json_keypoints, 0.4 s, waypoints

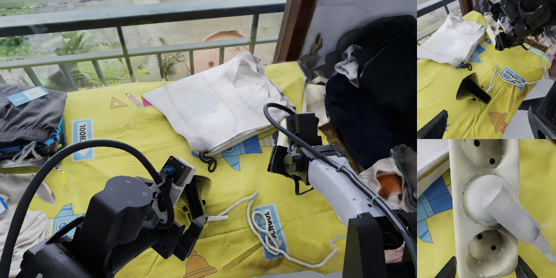R 357 -255 63, 41 -7 -91, -38 -92 -10, 62. L 211 15 292, 52 -57 -63, -72 -69 2, 92. Camera 3 -1 854, 50 -7 -86, -15 -99 0
{"right": {"points": [308.2, -246.5, 172.2, 372.8, -217.7, 66.9, 341.7, -292.8, 59.0]}, "left": {"points": [148.7, 83.9, 368.2, 170.9, -23.1, 293.3, 251.8, 54.0, 290.7]}}

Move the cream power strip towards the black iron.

{"right": {"points": [294.4, -229.1, 146.4, 344.9, -214.6, 36.7, 330.5, -252.3, 32.6]}, "left": {"points": [144.9, 57.8, 356.4, 159.9, -51.2, 282.7, 247.3, 18.5, 282.4]}}
